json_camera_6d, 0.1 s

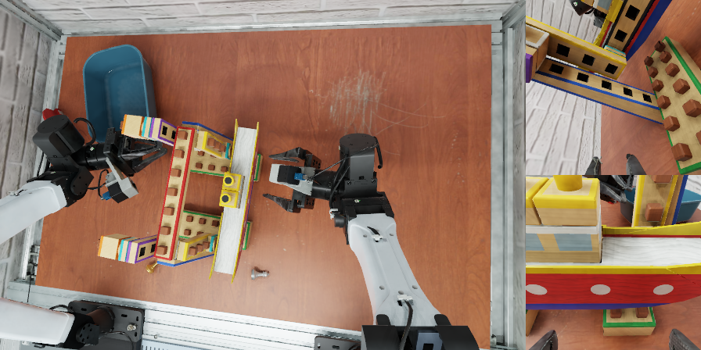R 20 5 606, -88 -13 45, 17 -98 6, 78. L -226 -58 634, 99 -15 -2, 9 50 86, 17. Camera 696, -17 -10 -98
{"right": {"position": [0.020, 0.005, 0.606], "rotation": [-0.434, -0.133, -0.891, 0.173, -0.983, 0.062], "gripper": 0.078}, "left": {"position": [-0.226, -0.058, 0.634], "rotation": [0.116, 0.851, -0.513, 0.095, 0.504, 0.858], "gripper": 0.017}}

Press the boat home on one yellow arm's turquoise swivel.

{"right": {"position": [0.018, 0.002, 0.602], "rotation": [-0.411, -0.127, -0.903, 0.157, -0.985, 0.067], "gripper": 0.079}, "left": {"position": [-0.206, -0.059, 0.629], "rotation": [0.108, 0.932, -0.347, 0.134, 0.332, 0.934], "gripper": 0.016}}
